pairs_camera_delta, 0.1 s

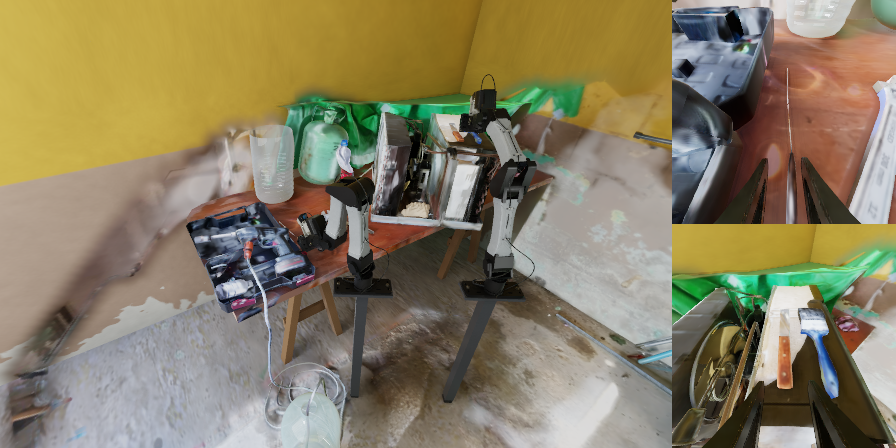R 542 -408 1325, 8 -19 98, 100 7 -6, 46. L -140 71 1356, -52 4 85, 79 -34 51, 35. Camera 874, 1 -82 -58

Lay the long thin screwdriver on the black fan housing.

R: position x=+0 y=+0 z=+0 rotation rx=+0.0 ry=+0.0 rz=-0.1 grip=+1 | L: position x=+9 y=+12 z=+3 rotation rx=-1.0 ry=+1.2 rz=-1.1 grip=-1
